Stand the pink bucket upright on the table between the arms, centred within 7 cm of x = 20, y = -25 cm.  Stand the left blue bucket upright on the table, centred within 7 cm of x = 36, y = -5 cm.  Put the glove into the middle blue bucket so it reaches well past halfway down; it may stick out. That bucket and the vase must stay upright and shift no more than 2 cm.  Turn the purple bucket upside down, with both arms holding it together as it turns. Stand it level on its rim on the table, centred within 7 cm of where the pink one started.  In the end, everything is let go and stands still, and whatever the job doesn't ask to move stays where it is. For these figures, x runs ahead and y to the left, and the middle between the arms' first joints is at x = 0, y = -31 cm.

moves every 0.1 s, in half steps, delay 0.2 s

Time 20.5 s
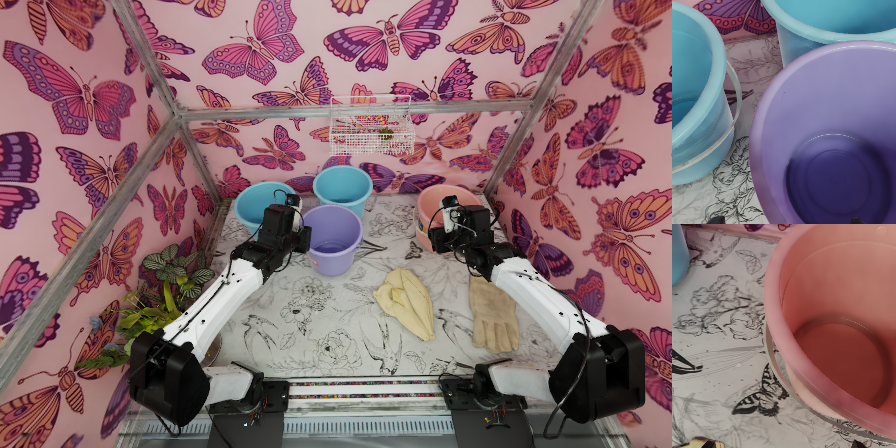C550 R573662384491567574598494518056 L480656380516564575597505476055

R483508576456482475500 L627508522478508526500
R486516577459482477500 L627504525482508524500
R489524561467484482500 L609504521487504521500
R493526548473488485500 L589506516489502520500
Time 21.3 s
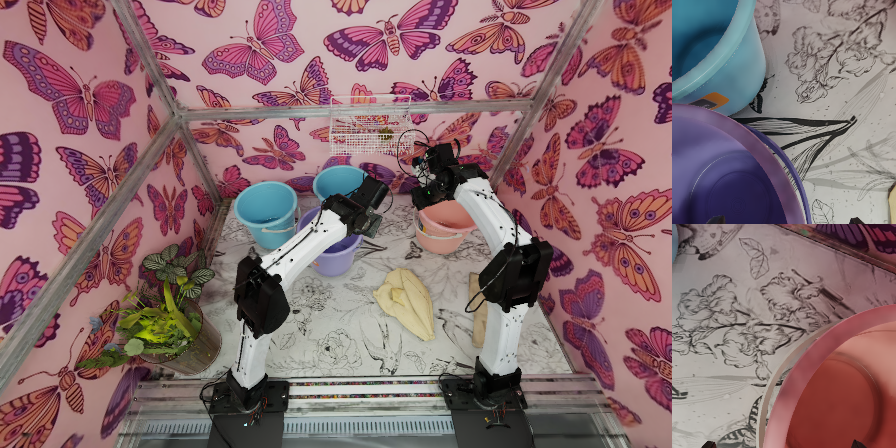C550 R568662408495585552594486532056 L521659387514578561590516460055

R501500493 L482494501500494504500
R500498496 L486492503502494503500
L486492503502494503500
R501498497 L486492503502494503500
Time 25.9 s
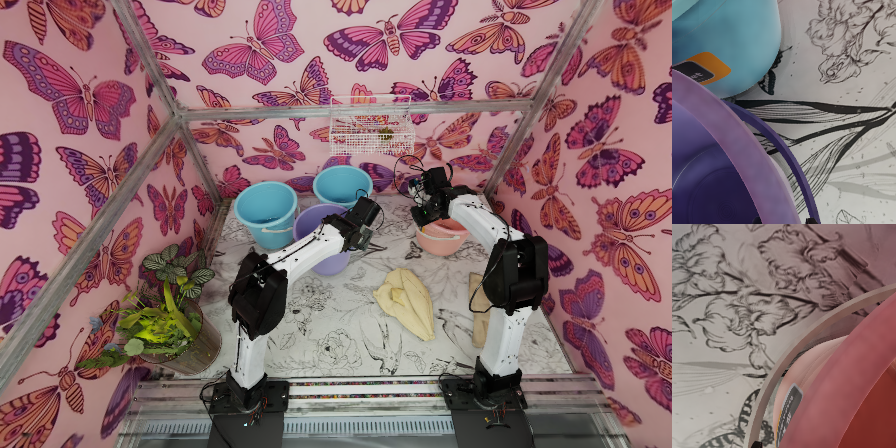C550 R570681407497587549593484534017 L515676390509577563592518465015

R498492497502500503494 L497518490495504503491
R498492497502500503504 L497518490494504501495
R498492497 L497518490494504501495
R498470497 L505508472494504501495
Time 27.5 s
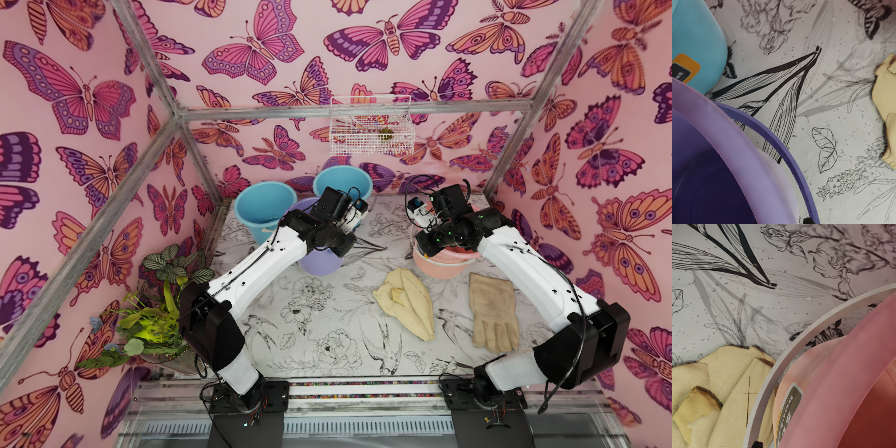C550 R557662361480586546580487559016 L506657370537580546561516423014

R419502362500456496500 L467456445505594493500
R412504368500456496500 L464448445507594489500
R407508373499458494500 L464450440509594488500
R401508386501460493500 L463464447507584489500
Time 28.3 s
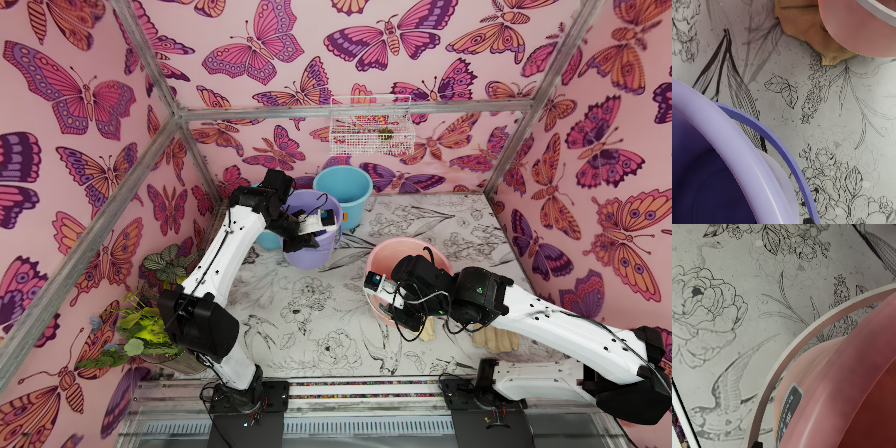C550 R526662314458587525533488594016 L487652361556582512500514401014

R354510449507474505500 L513478479504522486500
R384532465508482507500 L518478483504516486500
R409548481508490507500 L518478487504512486500
R435540507508498507500 L519478489501510486500
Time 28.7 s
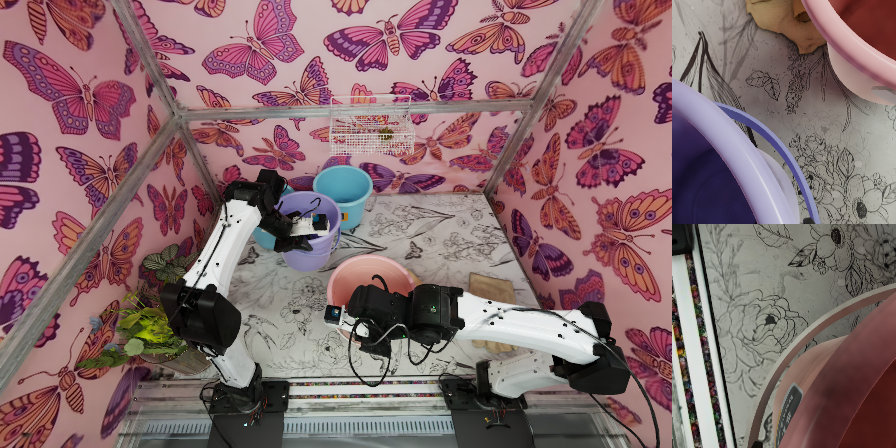C550 R506667303457589516515489598016 L485652359557582506491514401014

R451534523507500505500 L517478490501508486500
R464522525508502502500 L518478492501508486500
R474514519508502502500 L519478494502508487500
R484510516507502501500 L518478495502508487500
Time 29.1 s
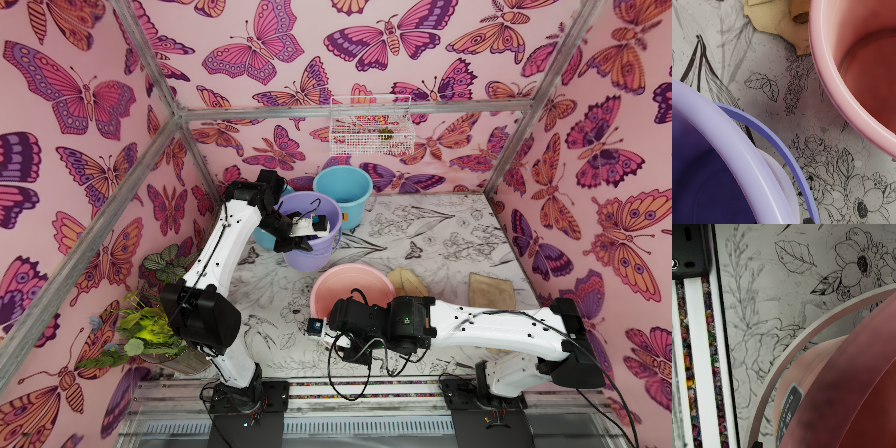C550 R500671302454587516513489599016 L485652359557582505489514402014

R487510514506500499500 L518480495502506487500
R489510513506500499500 L518480495502506487500
R489512513506500499500 L518482495502506487500
R491512512506500499500 L517482493502506487500
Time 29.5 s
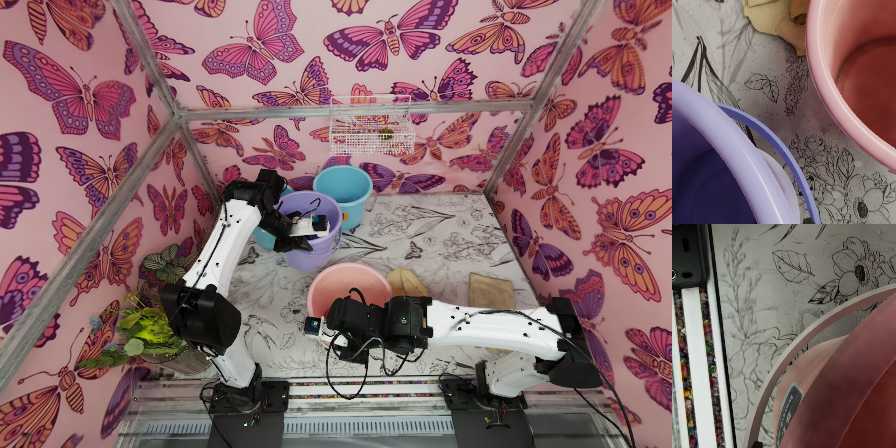C550 R499671303453587516513489598016 L485651359557582506489514402014

R491510512505502497500 L517482493501506486500
R491508512505502497500 L518482492501506486500
R491508512505502497500 L518482492501506486500
R491508512505502497500 L517482493502506487500
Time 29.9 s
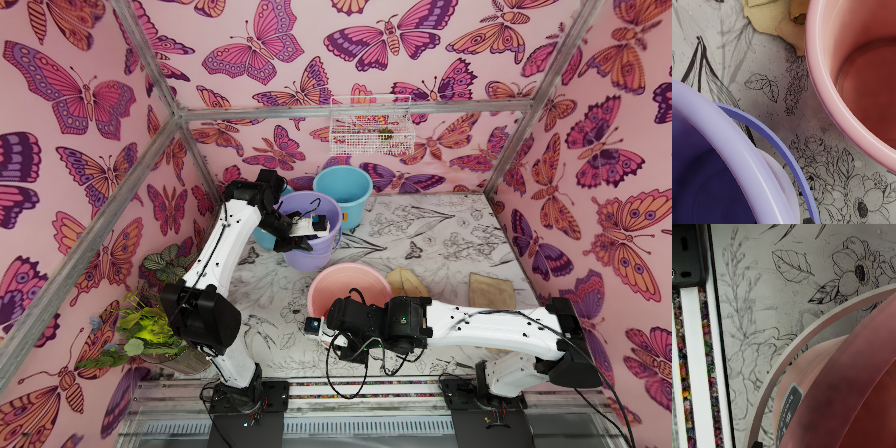C550 R499672303453586516513488598016 L485651359557582505489514402014

R491508512506502499500 L517482493500506488500
R491508512506502499500 L517482493500506488500
R491508512505502497500 L517482493502506487500
R491508512505502497500 L517482493502506487500
R491508512505502497500 L517482493502506487500
R491508512505502497500 L517482493500506488500
R491508512505502497500 L517482493500506488500
R491506512506502499500 L517482493502506487500
R492500509 L517482493502506487500
R491492508 L517482493502506487500
R492492507 L517482493500506488500
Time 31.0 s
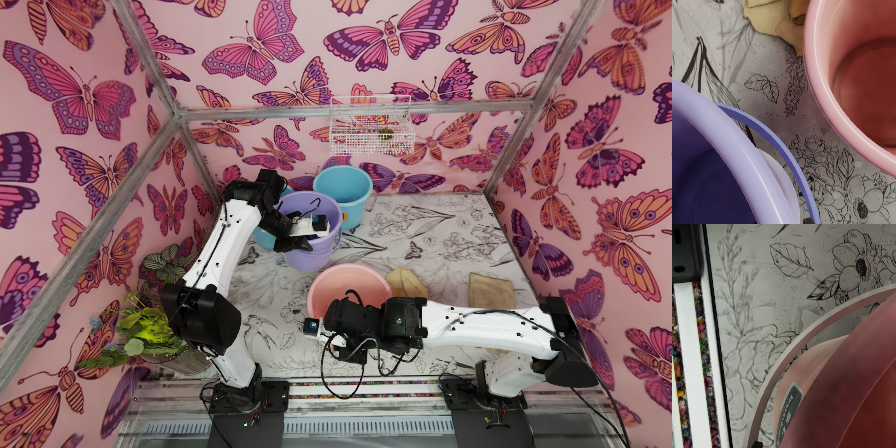C550 R498674304455587518514487598016 L485651359557582505489514402014

R493492504 L517482493502506487500
R493492504 L517482493502506487500
R493492504 L517482493502506487500
R493504504504498502490 L517482493502506487500
R493516504 L517482493500506488500
R495528503 L515484494500506488500
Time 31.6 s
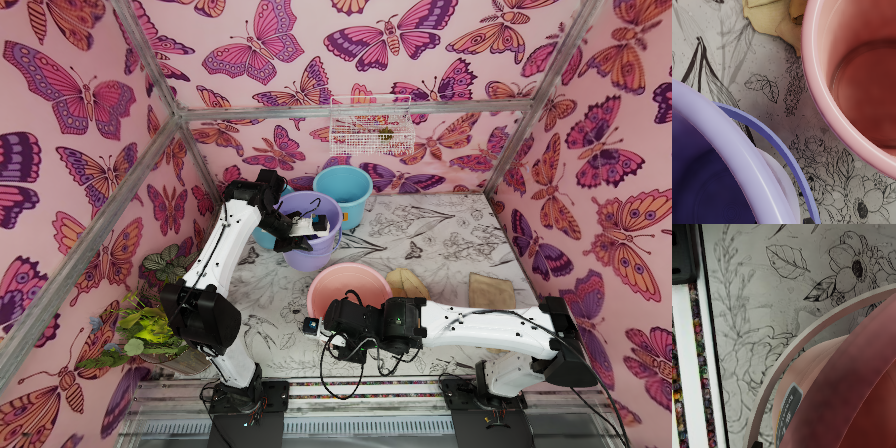C550 R498674304454587518514487598016 L485651359558581505489514402014

R499538503 L512486493501506490500
R499534503 L509488495501504493500
R497524502 L509490495502504495500
R495514503 L507490496502502495500
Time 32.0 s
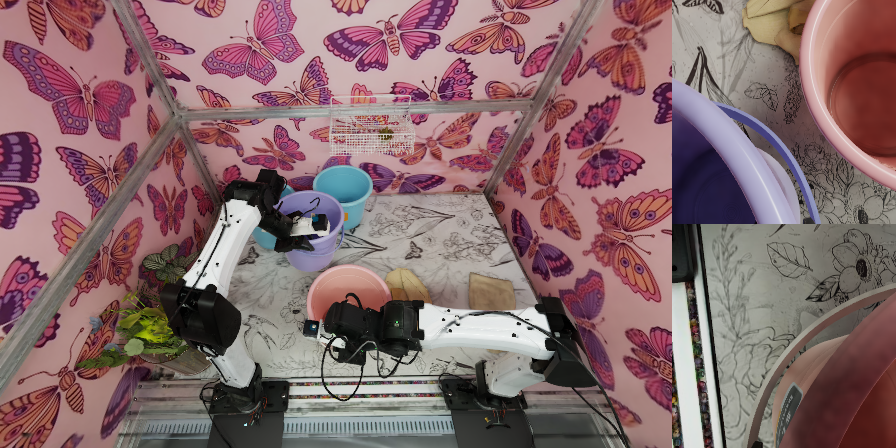C550 R498678304454587518513486598016 L486650358560580505488515402014

R495510503 L507490496
R498508504502500499533 L507490496502502495500
R499508503502500499533 L507490496
R501510502501500497522 L507490496
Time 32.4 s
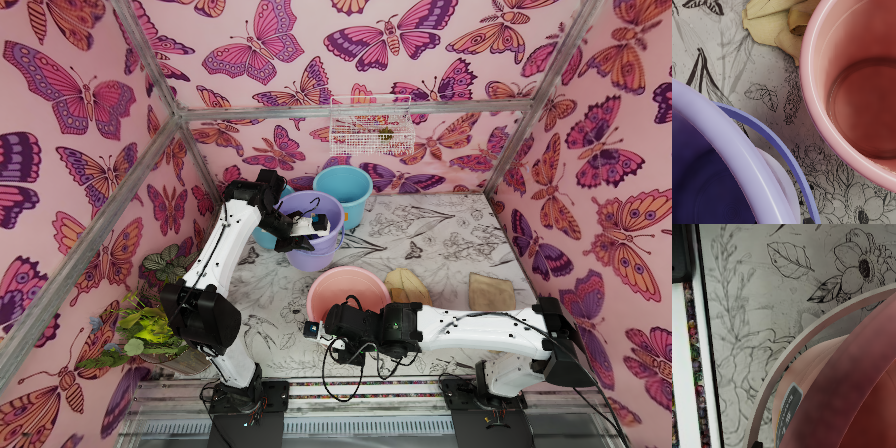C550 R497678304453586519513486598025 L486650358560580504488515402014

R503510498 L507490496
R503512498 L505492497
R503512498 L503494498
R503482498 L502494499
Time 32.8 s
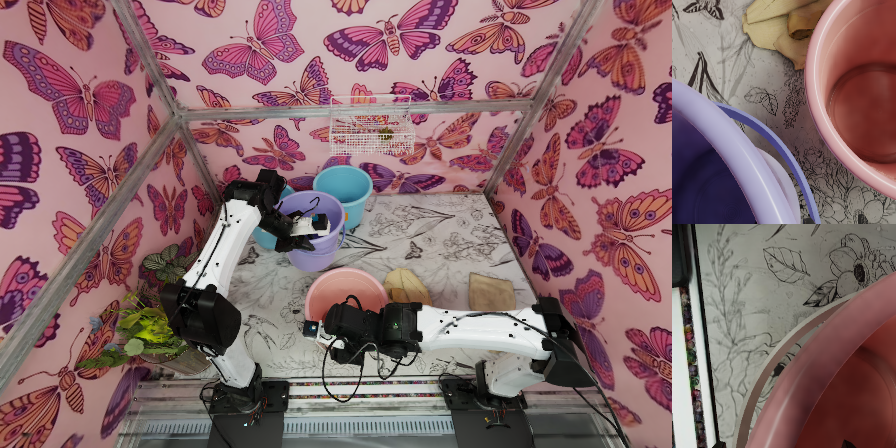C550 R497678305452586520514485598048 L487650358561579504488514402014

R503454498 L501494497
R508406507485514511500 L501494497
R516376516473528522500 L502494499
R539388540453544536500 L502494499
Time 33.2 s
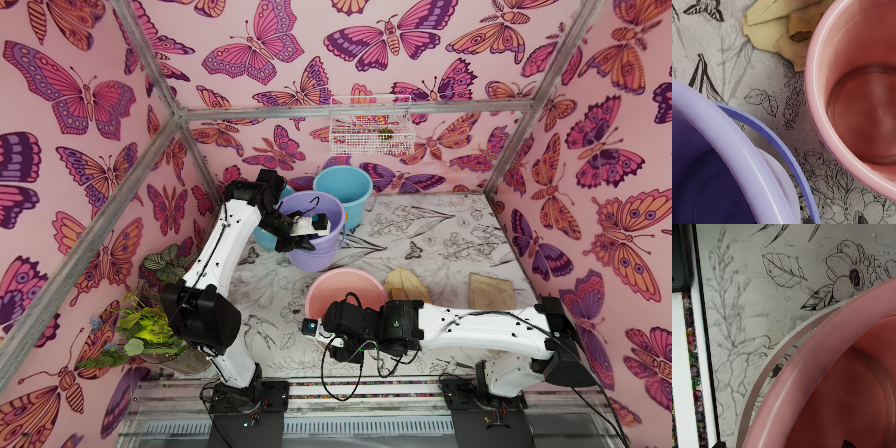C550 R495671305450584520515485598048 L487650358562579504488514402014

R551400554441554550500 L501494497
R557428560431558560500 L501494497
R548452556426554567500 L502494499
R535472554424548573500 L502494499
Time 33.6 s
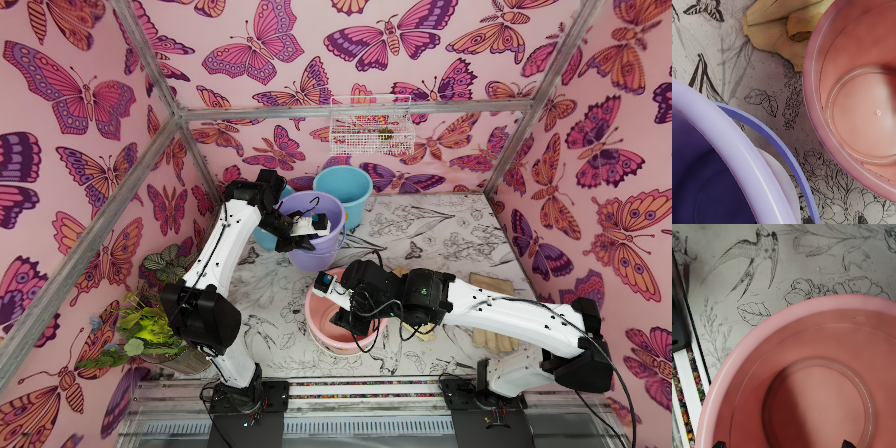C550 R502653319437575521543511590048 L487650358562579504488514402014

R523474556424542580500 L501494497
R518468561426536588489 L501494497
R516458565430532595489 L501494497
R514452566439522595493 L501494497
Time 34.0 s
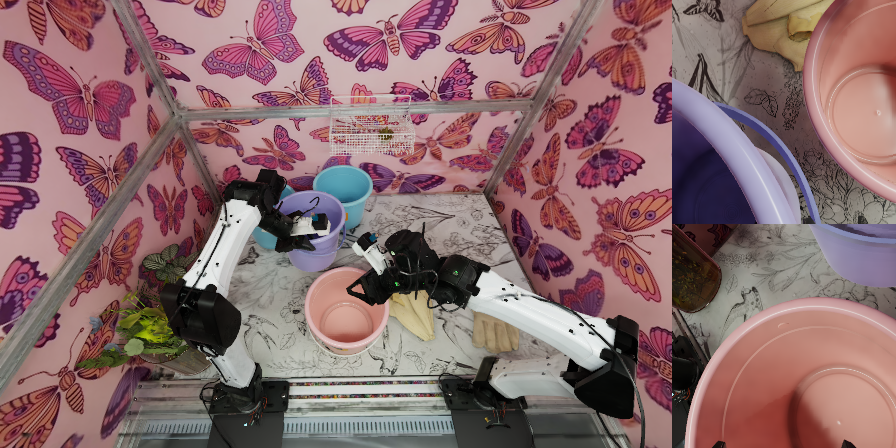C550 R511654333422558521557555560043 L487650358562579504488514402014

R513446564447514592500 L501494497
R515442563456502585500 L502494499
R519450565459496578500 L501496497
R526458570463490569500 L502496499
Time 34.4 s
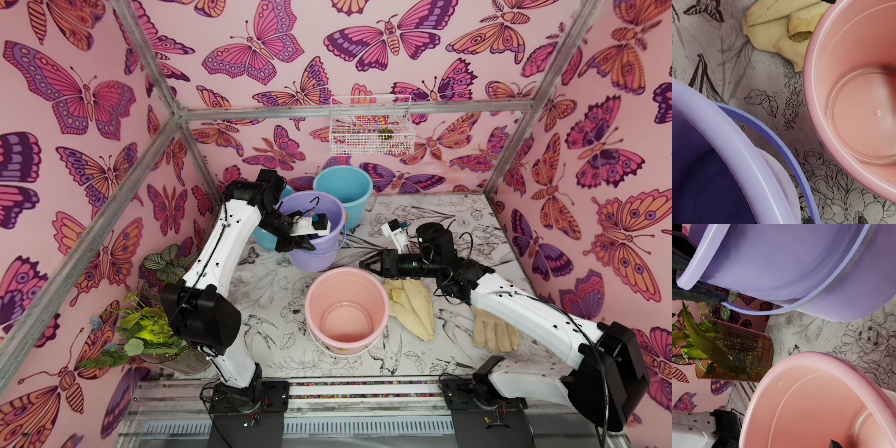C550 R517651348408529526536589528037 L487650358562579504488514402014

R532462574467486563500 L500496500
R542458586472480552500 L499496498
R551458598476476546500 L499496498
R546450585486476533500 L502496499
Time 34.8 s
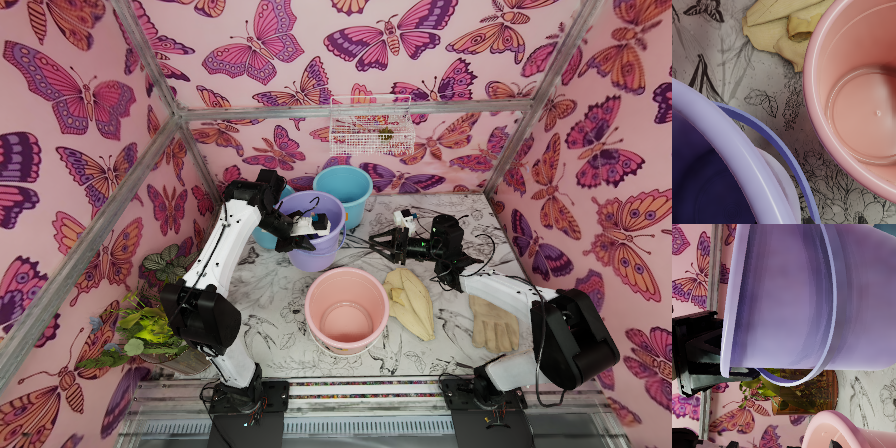C550 R524651366404506526508600506037 L487650358562579504488514402014

R537448562497478523500 L502496499
R515456514501480511500 L502496499
R501472493501482506500 L499496498
R493490483499486503500 L499496498
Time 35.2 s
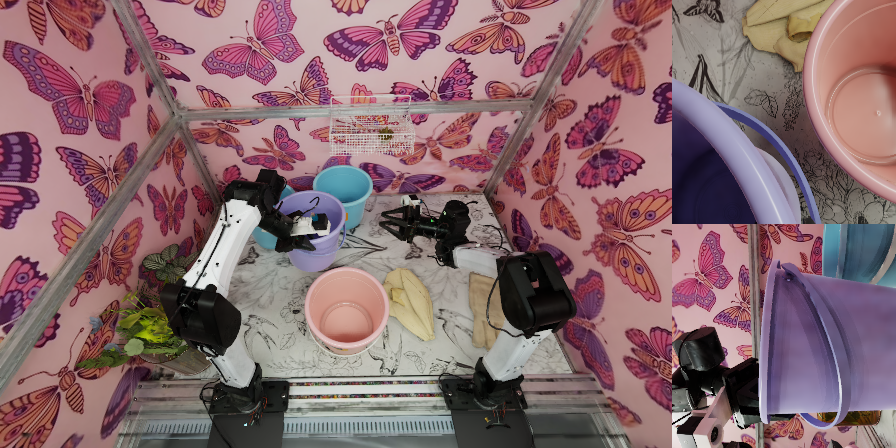C550 R532646382403493522493600500037 L487650358562579504488514402014

R493498488498490501500 L499496498
R495502491498494501500 L500496500
R494504494497494499500
R494504494497494499500
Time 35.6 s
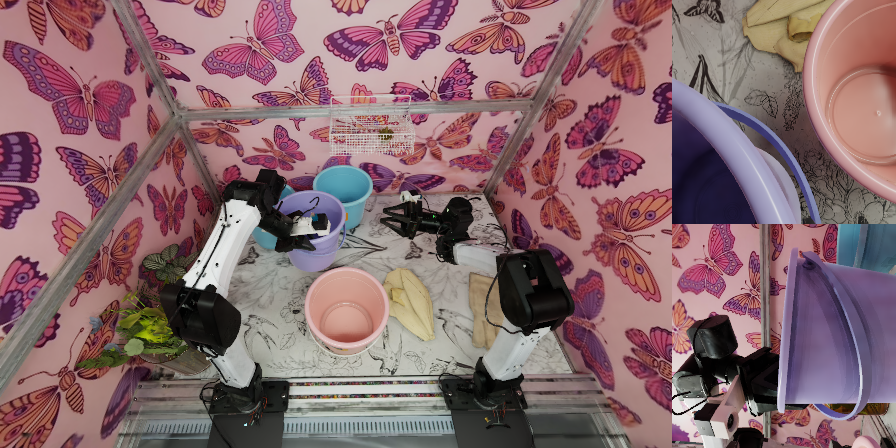C550 R532644381402492518492600500037 L487649358562578504488515402014

R494506494497494499500
R494506494
R495506496
R495506496
R495506496
R495506496
R495506496
R495504496
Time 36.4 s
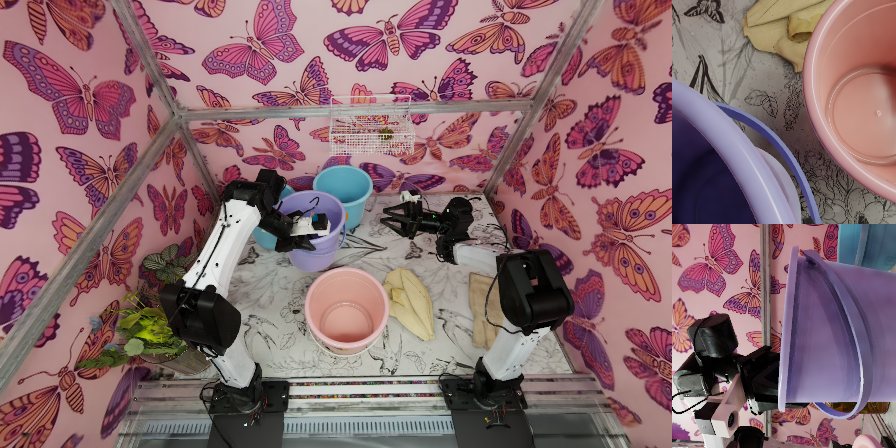C550 R532644380402492517492600500037 L487649358562578504488515402014

R496502498
R496498498
hold
hold
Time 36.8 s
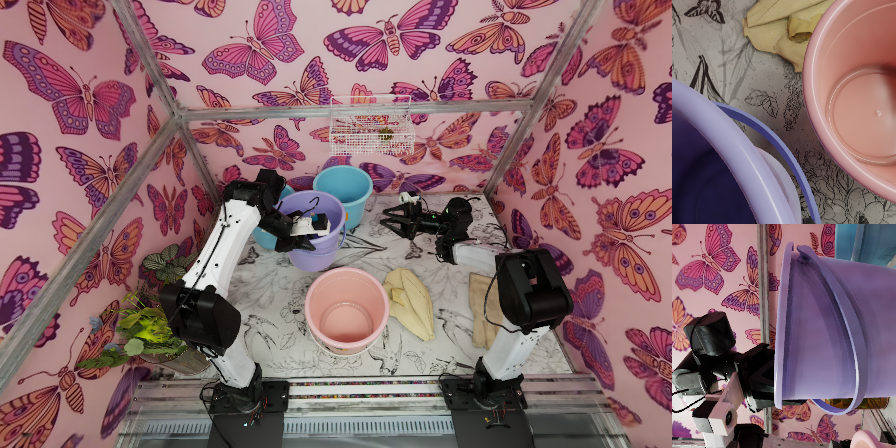C550 R531645380402492516492600498037 L487649358562578504488515402014

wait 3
R460494502500492500500
R420488501500486500500
R384488502500478500500
R368494499497476499500
R386504505495488498500
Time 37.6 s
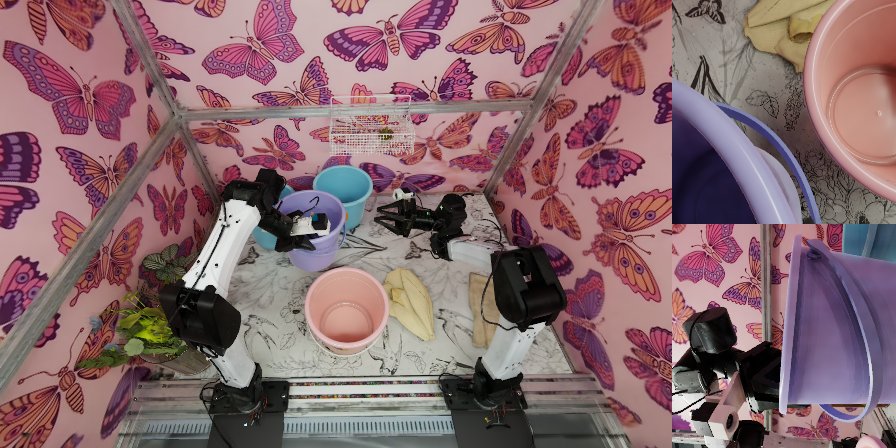C550 R522641380401491507491600500037 L487649358562578504488515402014

R403508511494498497500
R433510512494506497500
R452510516496508498500
R474512515496508498464
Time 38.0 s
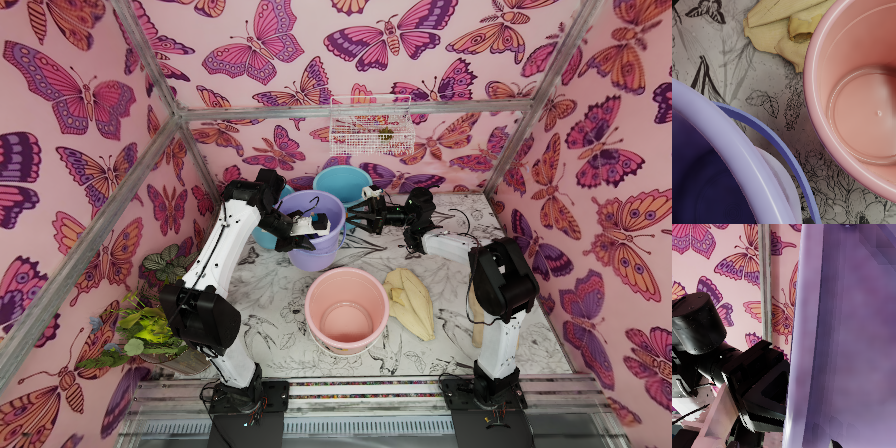C550 R504640379400491498491600499037 L487649358562578505488515402014

R483512510496506498464
R486508503499504498485 L505502497
R487506501499504498494 L504504495
R487506501499504498494 L504504495
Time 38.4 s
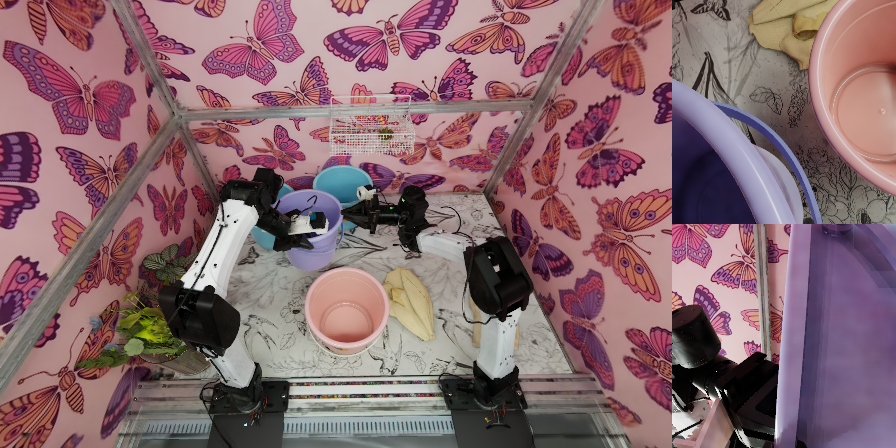C550 R503641381400492500492600497007 L486649359562578506489516402014

R487506501500504500494 L504504495
R489500497504506500494 L508500493503504501500
R493492492509506500494 L508498491507506501500
R500476484522510499494 L514492488521508500500
R509460474533512497494 L518486483531510498500
R519440461550516495494 L526476481546514497500
R526430457560518496494 L532470484555516496500
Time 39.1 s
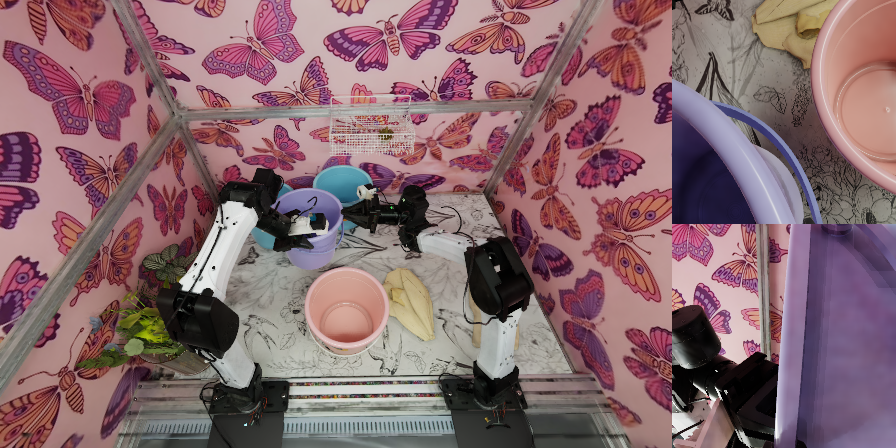C550 R503639379400492500492600504007 L486648358562578511488523403014

R530428460568520494494 L535472492563518497500
R533430465571520492494 L538476502564518496500
R533434470573522491494 L539478512566518495500
R534434471573522491494 L543476519566518495500
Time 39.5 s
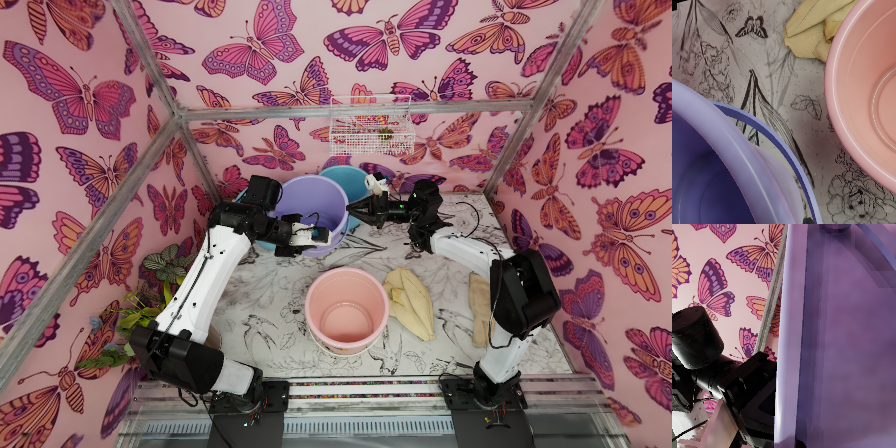C550 R507626371400492502493594533007 L489641355564570531485552416014

R533432472575520490494 L546472524568518494500
R533430472576520489494 L546466529569518493500
R531424473580520487494 L548460532571516492500
R532420471583520488494 L549452534574516493500
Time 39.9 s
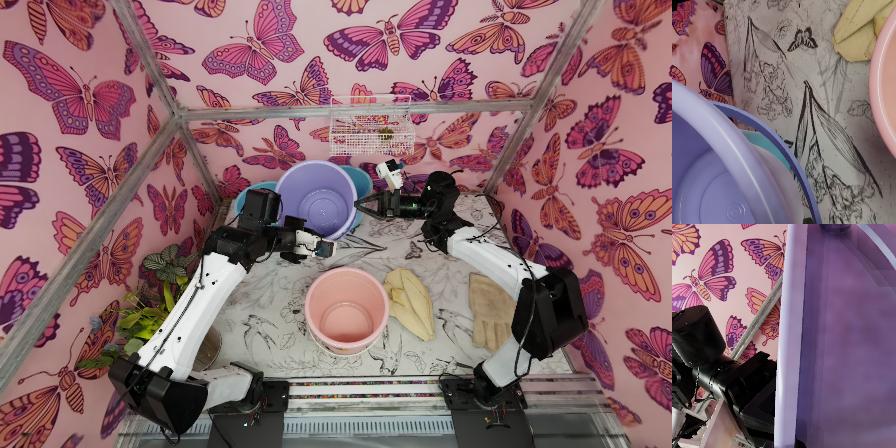C550 R512617366400495506499579561007 L494637356569555547483576437014

R532418471583518488494 L552446535576514492500
R531420469582518486494 L553444537575514490500
R530422467582518483494 L555442536574514488500
R529422465582518483494 L556438535574514488500
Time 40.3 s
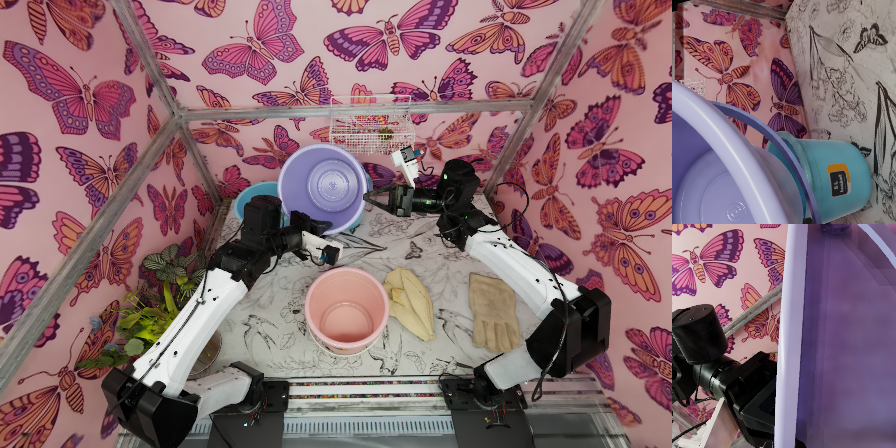C550 R517606361401497510507554584007 L499629360574532559485594468014

R529422463582516483494 L559434531574514488500
R529426463581516481494 L562432532573512486500
R529432463580516480494 L563434531572512485500
R527436462578516479494 L564434528571512483500
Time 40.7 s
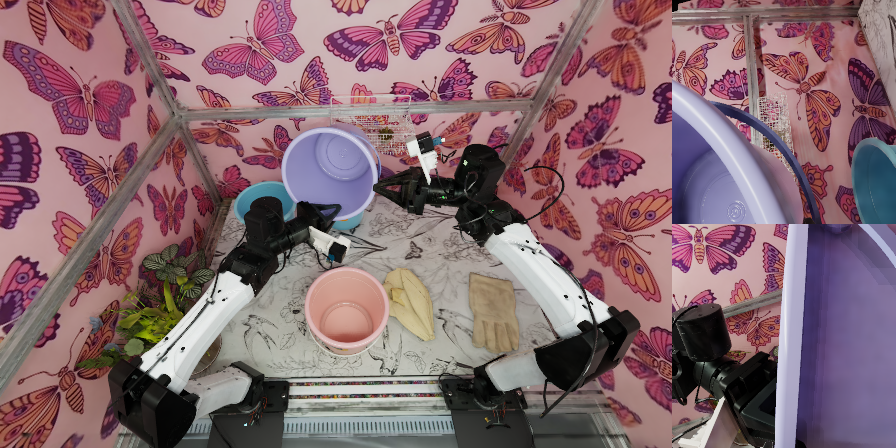C550 R521595357401500514514520597007 L506617364579505561491600504014

R526440460577516477494 L564434524568512482500
R524442457577514477494 L564432519568512482500
R524442457576514475494 L565426514567510480500
R523440452577512474494 L565422509567510480500
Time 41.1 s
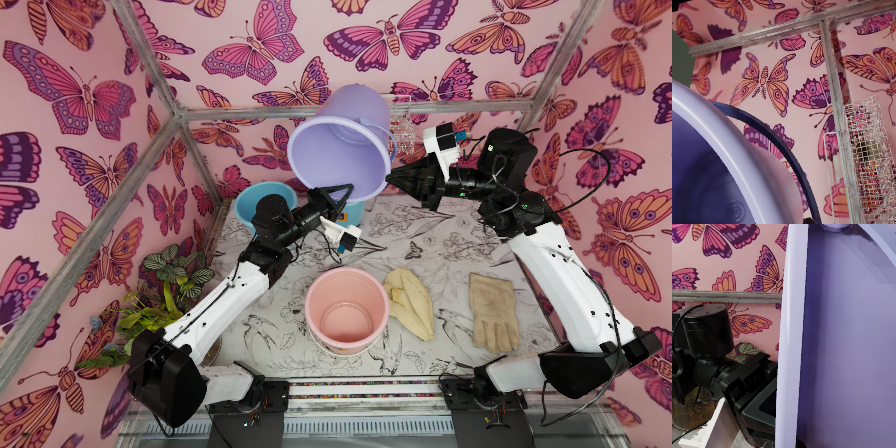C550 R525585352402503521520484597007 L513605368581476553502592538014

R523446452577510473494 L565422505566508479500
R523452452575510474494 L564426503564508480500
R522458453571510471494 L564430498563508478500
R522462453570510469494 L563434494561508477500
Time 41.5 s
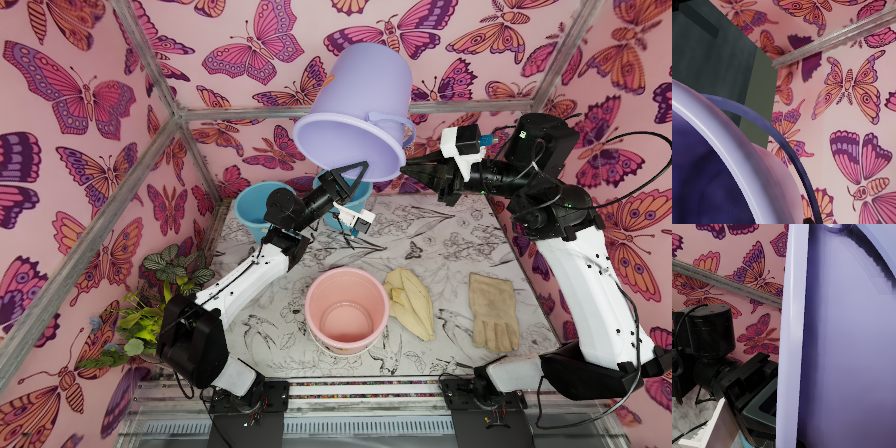C550 R530575346404505529522449583007 L521589369580451534515572568014

R521468451567510469494 L563438490557508475500
R518474455566510467494 L560442489557506475500
R518482458564510466494 L559452487554508474500
R518488458563512464494 L561458482551508473500
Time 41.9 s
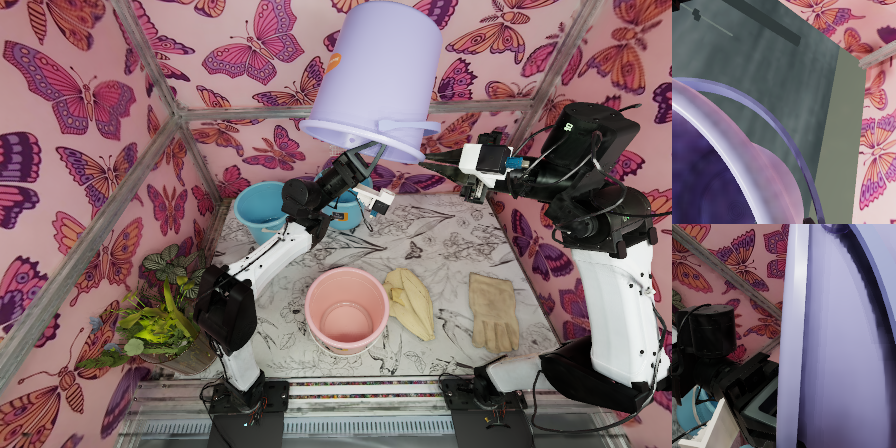C550 R535567339407506537518421558007 L529573366573433508529541586014

R516500463553510468494 L557476484543508478500
R514506469545510470494 L557490486535508480500
R510512478531508478494 L550506495520506486500
R506516487522508483494 L546518504511504491500
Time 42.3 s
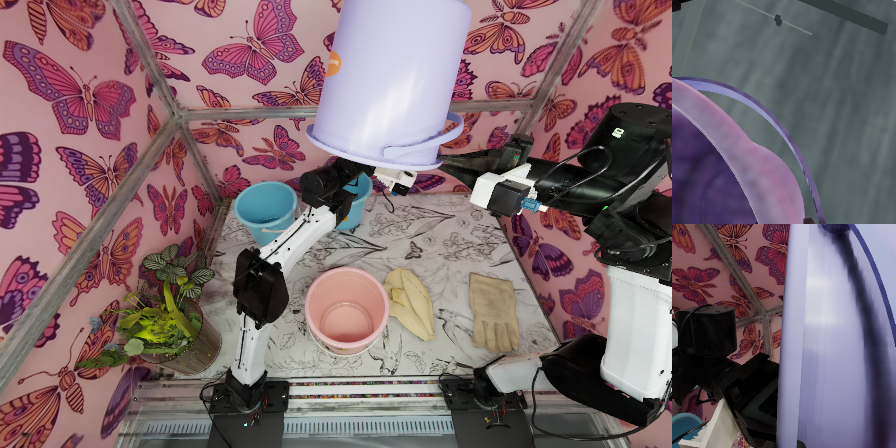C550 R539564332411507545508405530007 L534561359562424481538508592014

R502516499512506489494 L538528515
R498514508505504493494 L533532525494500501500
R497512511 L531536535489500504500
R498508508 L531538538487500505500
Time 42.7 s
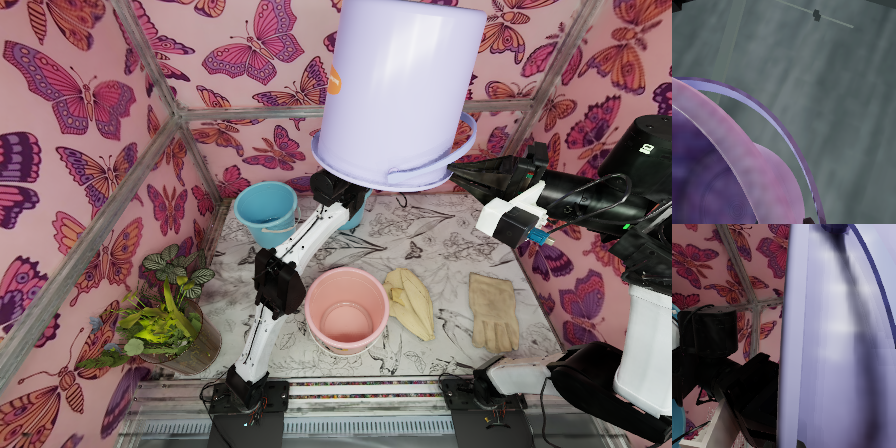C550 R541564328412507547502402520007 L537559355557423472540496592014

R498506508 L531538538487500505500
R496508509 L531536538487500505500
R498508508 L531538538487500505500
R498506508 L531538538487500505500
R498506508 L531536538487500505500
R497508511 L532536540487500505500
R498506508 L532538540487500505500
R498506508 L529536539487500505500
R498506508 L530536541487500505500
R498506508 L532536540487500505500
R498506508 L529536539487500505500
R498506508 L530536541485500506500
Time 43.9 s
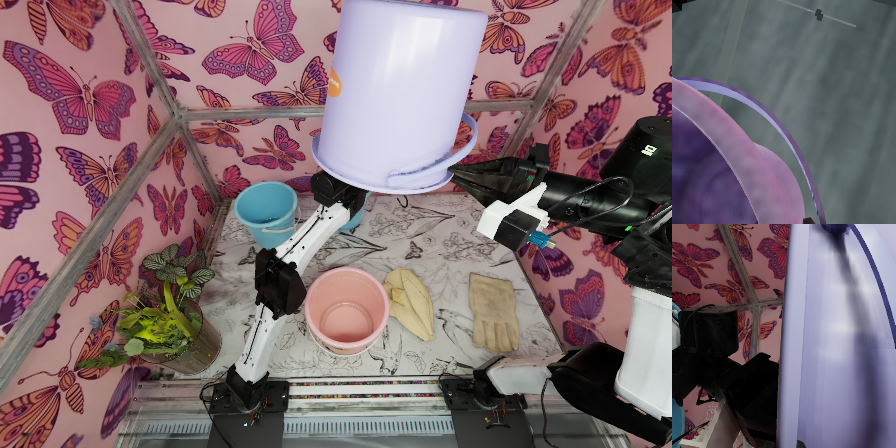C550 R541564328412508547502402520007 L536559355557423471540495592014

R499506510 L530538541485500506500
R499506510 L530538541485500506500
R499506510 L530538541485500506500
R498506508 L530538541485500506500
R498506508 L530538541485500506500
R498506508 L532536540485500506500
R498504508 L530534536487500505500
R498502508 L529530534488500507500
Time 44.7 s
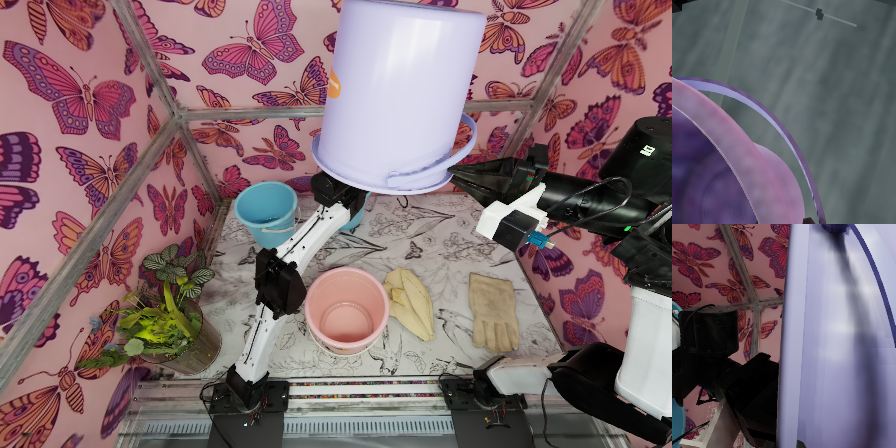C550 R541565328412508547502402520007 L537560355556423471540495591014

R497500506 L528526533490498506500
R498498504 L525524532491498508500
R498496504 L524522530491498508540
R496496505 L524520530491498508540
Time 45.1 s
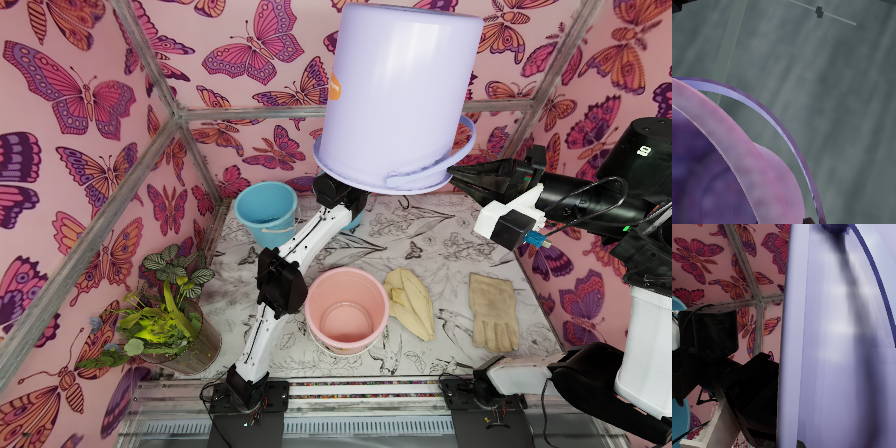C550 R541565329413510548501402521007 L537561356556422472541496591014

R494496501 L518514531490498506530
R494494490504494502494 L508508535486498503507
R499488482506494503494 L491504528487496501500
R501484481506494503494 L480504525484496500500
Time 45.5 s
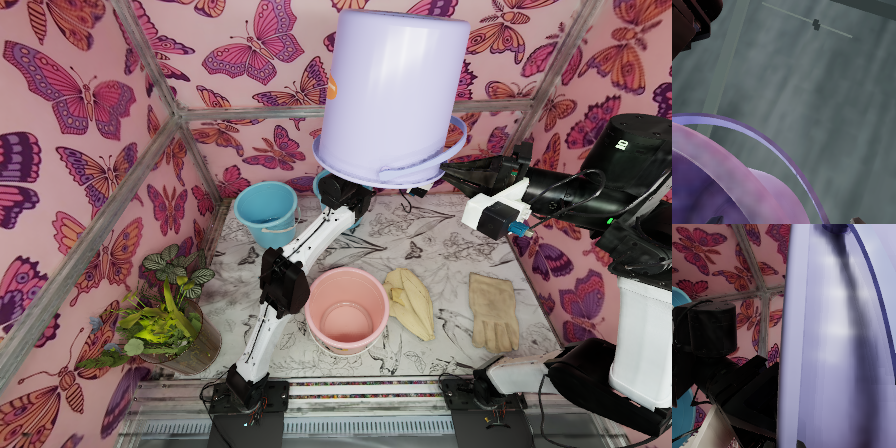C550 R540568333414512550500403524007 L542565357560425472541499591059

R503484480506494503494 L467510523481496504500
R501478477510492506494 L456502516481498504500
R500470475513492506494 L448506513480498505500
R501468474514492508494 L441510517480498505500
